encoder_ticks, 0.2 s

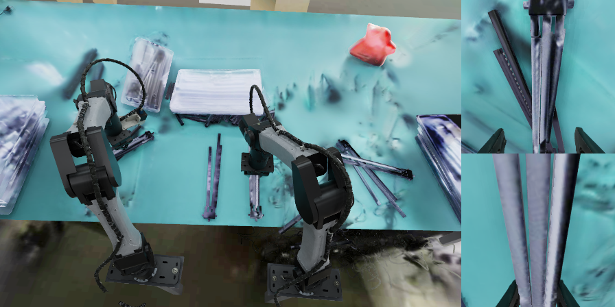R joints 26 110 77 -57 0 25, 314 -75 50, 0 0 -100, 3 -100 0, 35. L joints 21 113 89 -54 -5 67, 388 395 89, 16 15 -98, -69 -69 -22, 64. Camera -111 -3 869, 52 2 -85, 7 -100 3
2349,3304,2927,1401,2049,2330,35,2292,3336,3057,1435,1993,2809,64

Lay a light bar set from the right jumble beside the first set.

2361,3311,2944,1412,2054,2341,0,2298,3360,3067,1454,1995,2839,65
